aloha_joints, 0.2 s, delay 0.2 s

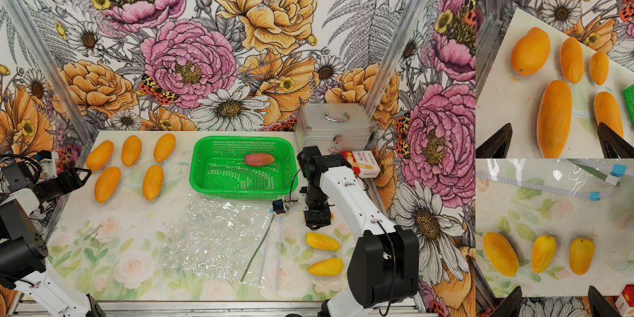R joints 9 90 77 -77 6 -82, 273 -279 140, 3 -11 -99, 100 1 3, 69. L joints 35 106 68 -9 43 1, 438 470 122, 80 -27 -53, 2 -87 49, 89. Camera -136 -47 878, 65 -2 -76, -1 -100 1
[0.614, 1.848, 1.180, -0.158, 0.745, 0.016, 0.92, 0.164, 1.573, 1.340, -1.338, 0.106, -1.434, 0.71]

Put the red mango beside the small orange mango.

[0.614, 1.848, 1.180, -0.158, 0.745, 0.016, 0.92, 0.195, 1.816, 1.687, -1.441, 0.065, -1.364, 0.72]
